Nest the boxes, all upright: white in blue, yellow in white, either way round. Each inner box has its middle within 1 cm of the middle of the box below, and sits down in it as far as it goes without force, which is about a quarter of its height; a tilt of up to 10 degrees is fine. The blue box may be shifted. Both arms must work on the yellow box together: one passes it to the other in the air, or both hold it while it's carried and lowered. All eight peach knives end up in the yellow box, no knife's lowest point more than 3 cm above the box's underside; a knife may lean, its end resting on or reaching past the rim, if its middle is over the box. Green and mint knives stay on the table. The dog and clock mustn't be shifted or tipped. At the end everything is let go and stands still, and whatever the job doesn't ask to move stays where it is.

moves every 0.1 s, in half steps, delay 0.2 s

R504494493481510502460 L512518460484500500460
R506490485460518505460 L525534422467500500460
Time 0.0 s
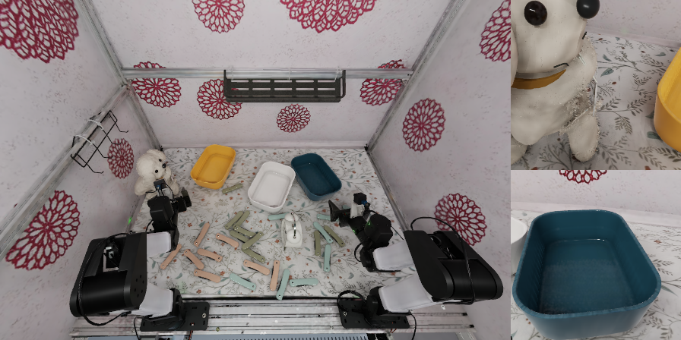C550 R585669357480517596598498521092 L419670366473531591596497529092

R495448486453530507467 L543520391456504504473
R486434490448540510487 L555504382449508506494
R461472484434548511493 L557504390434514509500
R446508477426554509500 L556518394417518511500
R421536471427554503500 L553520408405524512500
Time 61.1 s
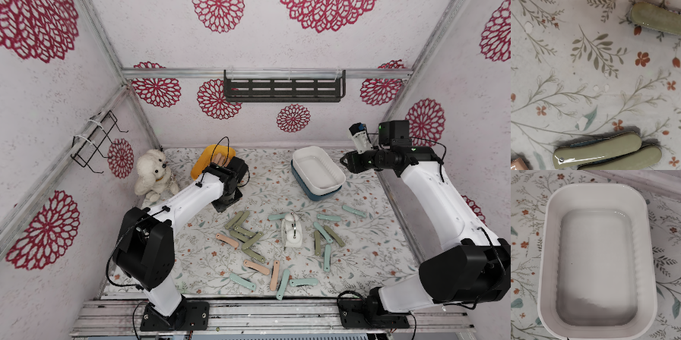C550 R581631374475571565593500536035 L475671350485595529576493564032

L494516377494434515500
L483508408496452516500
L474508428494466517500
L465502450494478517500
L461500466494486515500
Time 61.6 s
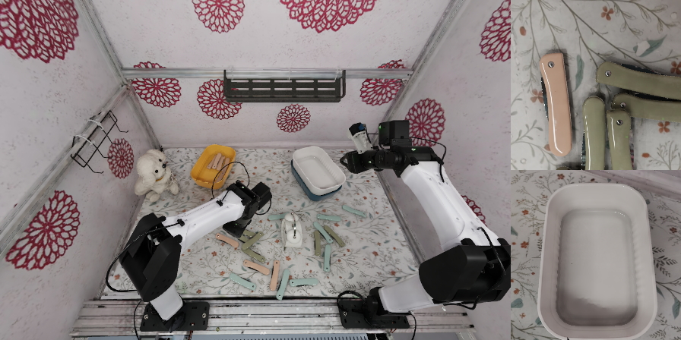C550 R581631374475571565593500536035 L484675330476595519548495588032

L459500472492492515500
L459500474492496517500
L461500474492498517500
L461500474492498517500
L464498477492500515500
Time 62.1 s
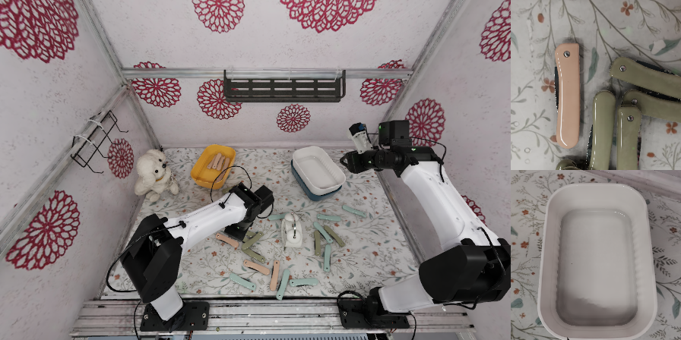C550 R581631374475571565593500536035 L484676328475595518541494591032

L475494484496500509500
L486494490
L495494497
hold
hold
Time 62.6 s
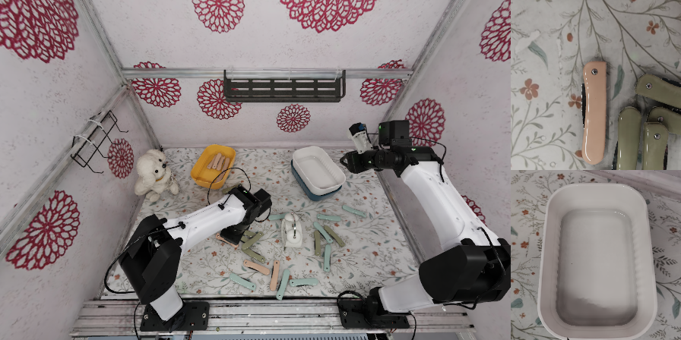C550 R581631374475571565593500536035 L480676325468594514541500591032

hold
hold
L501526523506504493512
L500552543511508488512
L482580543510506492507
L467592542508504494500
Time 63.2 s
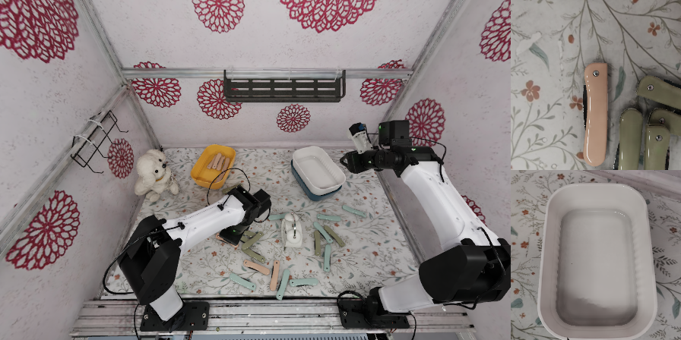C550 R581631374475571565593500536035 L479676324468594514541500591037

L468586531503504497500
L474578523500504500500
L491556519
L501542515
L505526514
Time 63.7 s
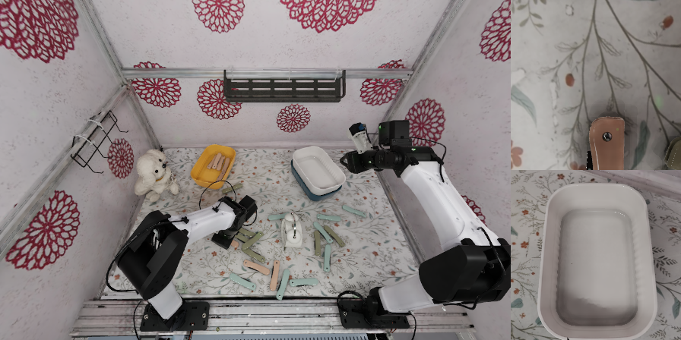C550 R581631374475571565593500536035 L470692327468594514540500592043

L505518514
L502516509
L501516506
L499514506
L501514506
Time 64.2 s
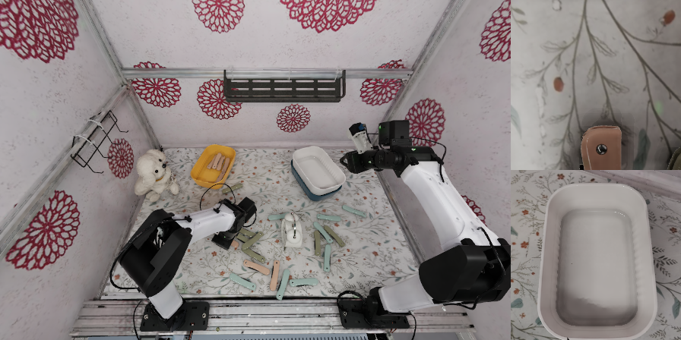C550 R581631374475571565593500536035 L471695328469594516541498591043

L499512504
L499508504
hold
hold
hold
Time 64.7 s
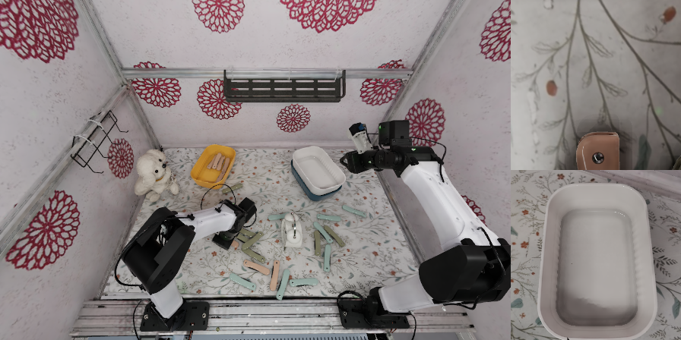C550 R581631374475571565593500536035 L470697328469594515542499591043

hold
hold
L500500498498498501460
L500500498498498501460
L500498498498498501479
L500498498498498501480
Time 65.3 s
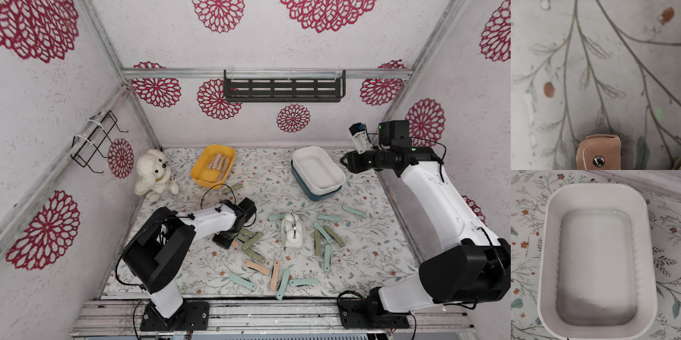C550 R581631374475571565593500536035 L470697329469594515542499591021

L500498498498500500480
L500498498500500500480
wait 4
L491474496493508504490
L481450491486516509490
L488420518490530506490
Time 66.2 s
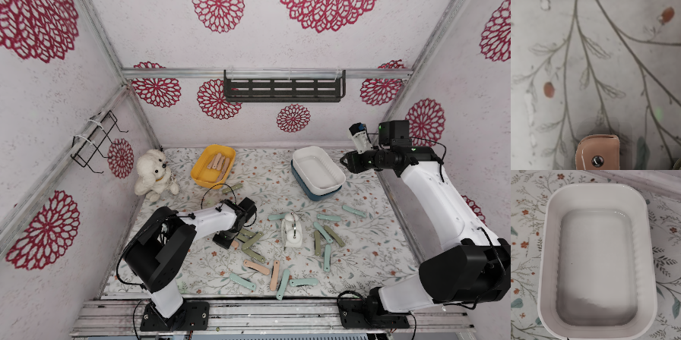C550 R581631374475571565593500536035 L470697328468594515542500591021

L498398545498540500490
L502394579503554495490
L501400599508566494490
L489424615506578499490
L483440621505588503490
